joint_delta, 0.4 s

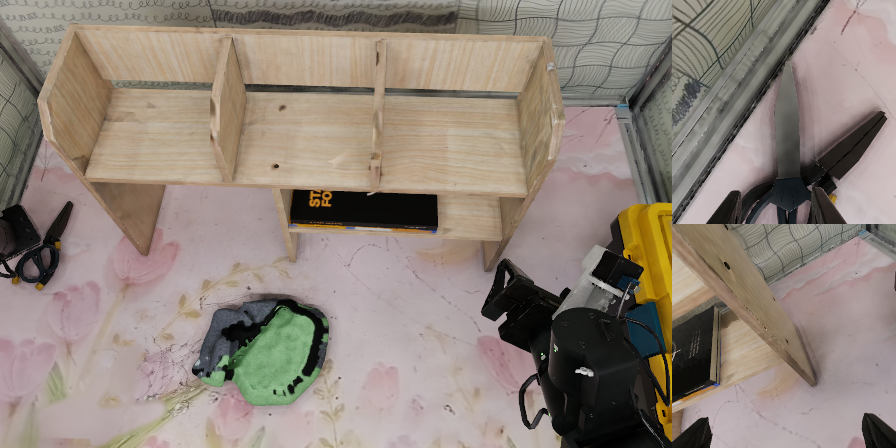R joints 17 44 30 -14 18 37, 298 -266 201, 88 -4 -46, -26 -88 -41, 91. L joints 22 108 71 -21 -7 -10, 420 500 59, 42 30 -86, 56 -83 -2, 41. Camera 57 -38 819, 46 3 -89, 2 -100 -2

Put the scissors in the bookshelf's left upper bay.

L505557509578499495499
